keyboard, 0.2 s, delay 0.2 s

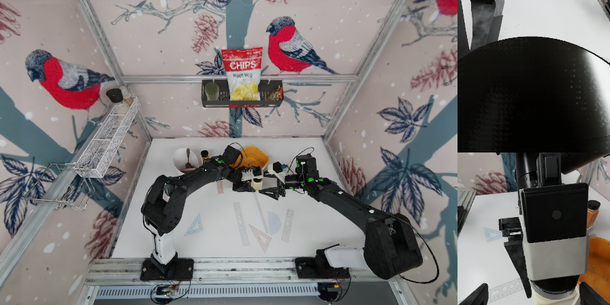R 139 668 403, -94 32 15, 16 3 99, 80. L 107 729 425, 77 64 -5, -11 6 -99, 42. Camera 880, 0 76 65, 100 0 0

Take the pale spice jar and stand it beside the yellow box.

R> a6 f2 w1 x1 L> x19
